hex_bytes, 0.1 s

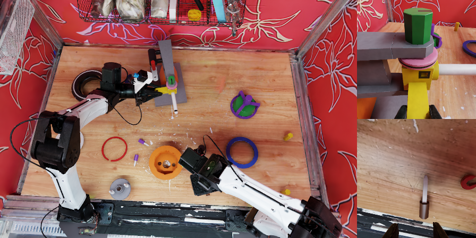R 87 827 79, -2 100 -9, 97 4 23, 37. L -81 763 429, 95 27 15, 15 -1 -99, 21. Camera 890, -1 93 38, 100 1 0

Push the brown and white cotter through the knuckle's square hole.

8008008008008008009C1800800800800800800C80
